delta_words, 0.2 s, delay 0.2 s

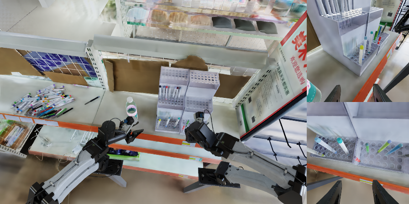R 210 778 325, -18 76 62, 98 19 5, 48. L -55 783 346, 82 30 49, 53 -4 -85, 50. Camera 926, 2 84 54, 100 -2 0

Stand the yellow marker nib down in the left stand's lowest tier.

R right 0 tipaway 0 open 1 L right 2 up 19 near 1 tipaway 3 cw 1 tipright 1 open 1
